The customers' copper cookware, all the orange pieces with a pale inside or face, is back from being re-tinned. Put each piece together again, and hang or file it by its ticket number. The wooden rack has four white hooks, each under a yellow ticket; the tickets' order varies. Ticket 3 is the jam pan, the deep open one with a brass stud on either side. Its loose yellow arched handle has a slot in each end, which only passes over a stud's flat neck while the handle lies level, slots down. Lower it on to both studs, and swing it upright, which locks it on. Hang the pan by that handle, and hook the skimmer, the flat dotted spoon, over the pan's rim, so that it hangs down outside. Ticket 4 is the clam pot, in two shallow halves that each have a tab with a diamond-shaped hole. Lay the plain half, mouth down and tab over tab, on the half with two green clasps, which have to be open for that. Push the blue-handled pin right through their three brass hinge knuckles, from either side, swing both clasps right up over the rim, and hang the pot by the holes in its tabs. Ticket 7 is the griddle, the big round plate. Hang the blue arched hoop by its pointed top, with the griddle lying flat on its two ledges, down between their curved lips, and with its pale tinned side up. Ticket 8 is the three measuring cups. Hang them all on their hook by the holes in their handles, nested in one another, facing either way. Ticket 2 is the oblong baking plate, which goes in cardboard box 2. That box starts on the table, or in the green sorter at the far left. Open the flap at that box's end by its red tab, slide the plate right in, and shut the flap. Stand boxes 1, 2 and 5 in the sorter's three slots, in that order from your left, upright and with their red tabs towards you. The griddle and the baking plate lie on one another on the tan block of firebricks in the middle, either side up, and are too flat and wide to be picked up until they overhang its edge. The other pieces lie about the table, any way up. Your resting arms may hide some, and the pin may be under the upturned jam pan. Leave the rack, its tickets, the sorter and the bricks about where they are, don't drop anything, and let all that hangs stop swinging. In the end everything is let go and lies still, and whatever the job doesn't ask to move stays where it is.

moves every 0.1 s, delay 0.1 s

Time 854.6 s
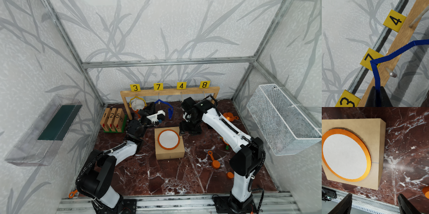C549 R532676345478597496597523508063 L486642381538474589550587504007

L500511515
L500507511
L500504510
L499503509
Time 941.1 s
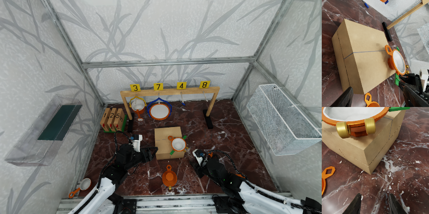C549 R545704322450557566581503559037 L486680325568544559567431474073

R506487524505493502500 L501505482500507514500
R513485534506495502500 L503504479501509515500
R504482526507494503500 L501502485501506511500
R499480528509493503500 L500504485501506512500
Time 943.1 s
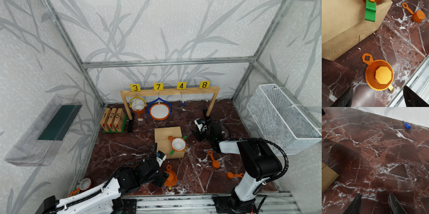C549 R553708375451552570583502556036 L498692300551579535577476442073

R497498545502500499500 L507508486503507515500
R498499533 L503506490502504512500
R498501530 L502507492503504512500
R499503534500500499500 L503509490503505513500
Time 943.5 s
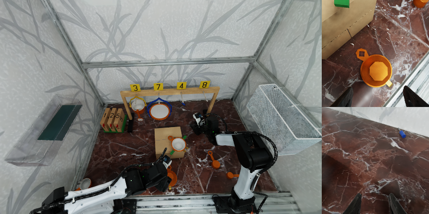C549 R552708387452551571583502555036 L502695296544584532575485435073

R499502544 L506511486503507515500
R500503546500501499500 L503507491502504512500
R500503545 L498502498502501508500
R500504541499501499500 L494499502502499505500
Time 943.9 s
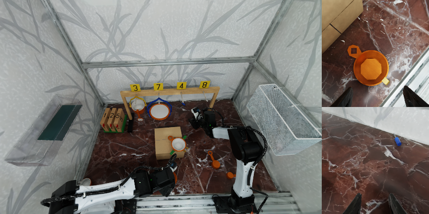C549 R551708402452550572584501554036 L505698291538588529571493430073

R501505541499502499500 L494498502502499503500
R501506541 L494499502502499503500
R502506533 L495499502502499503500
R502507533498502498500 L496498502
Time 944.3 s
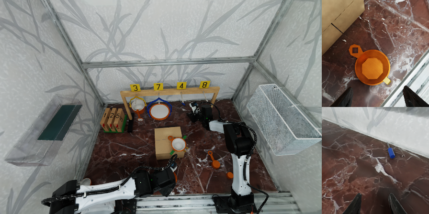C549 R550708416453549573584500553036 L504698292536588531572495430073

R502507530498502498500 L497498501
R502506532
R503507520
R503507516
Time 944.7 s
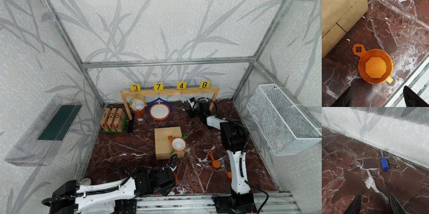C549 R549709425455549574585500552036 L503697292534588532572497431073

R503507514498501499500
R502506517
R502506515
R503506513
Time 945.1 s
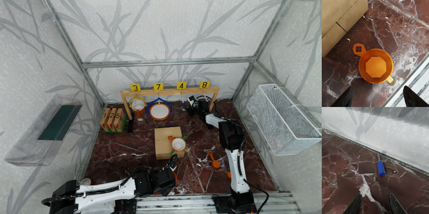C549 R549710429455550574585500552036 L503697292534589532572497431073

R503505511
R503505511499501500500
R503505511
R502505511
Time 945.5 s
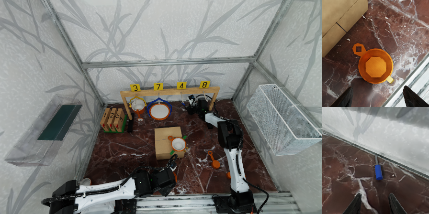C549 R549710432455550574586500552036 L503697292534588532572497431073

R503505507
R503504505
R503503503
R503502504
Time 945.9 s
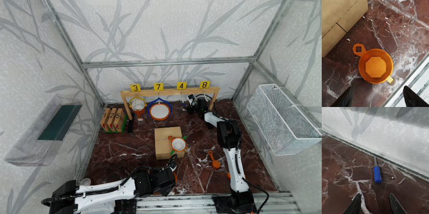C549 R549711433455551574586500552036 L503697292534588532572497431073

R503502504
R503502504
R503502502
R502502501
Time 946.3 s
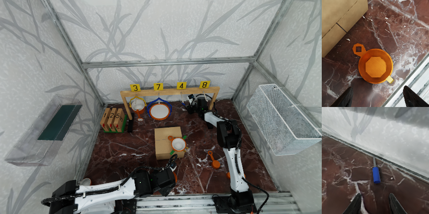C549 R549711434456551574586500551036 L503697292534588532572497431073

hold
hold
hold
hold
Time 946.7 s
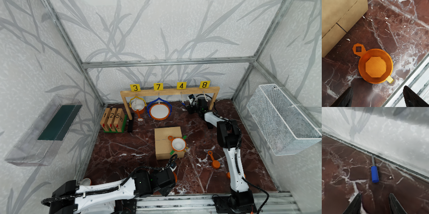C549 R550712434456551574586501551036 L503697292534588532572497431073

L507508506
L512514512
L514519514
L509522512
L506520508
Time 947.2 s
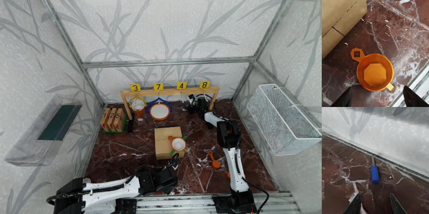C549 R550712434456551574586501551036 L507701295535588532572497431073

L502520505
L500521503
L498519503
L498517503
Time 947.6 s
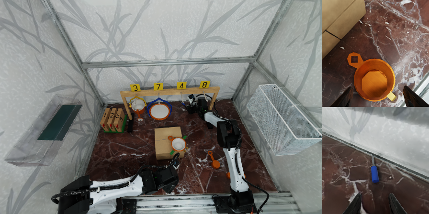C549 R550712434456551574586500551036 L508704296536587532572496430073

L498517503499500503500
L498518503499500503500
L497518503499500503500
L496515502499500503500
